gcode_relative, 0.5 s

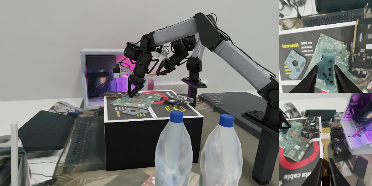R 263 -219 311, 77 -7 -63, -9 -100 0, 18. L 442 -16 257, 38 2 -93, -8 -100 -5, 44. Camera 543 806 507, -16 -94 -29, -99 16 1

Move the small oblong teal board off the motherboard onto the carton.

T1 G91 G1 X24.5 Y-31.3 Z36.1 A0.0 B-0.6 C-2.0 S0.0
T2 G91 G1 X-18.9 Y-15.0 Z29.9 A-1.4 B-1.2 C-4.2 S0.4
